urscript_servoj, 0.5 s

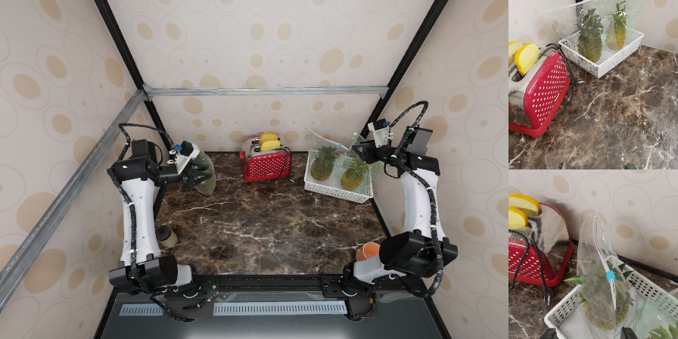R joints -19 87 97 -45 -38 -23, 415 -352 373, 81 36 -46, 40 -92 -1, 39. L joints 15 80 100 -85 65 63, 275 219 395, 40 -84 -38, -90 -43 0, 35. Camera -126 65 886, 64 -1 -77, -1 -100 0
servoj([-0.3369, 1.5156, 1.6922, -0.7784, -0.6560, -0.4034]) # right
rq_move(147) # right
servoj([0.2678, 1.3988, 1.7406, -1.4886, 1.1426, 1.1014]) # left
rq_move(160) # left

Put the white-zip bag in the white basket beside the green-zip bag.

servoj([-0.3564, 1.4857, 1.7331, -0.8968, -0.5944, -0.4187]) # right
rq_move(146) # right
rq_move(158) # left
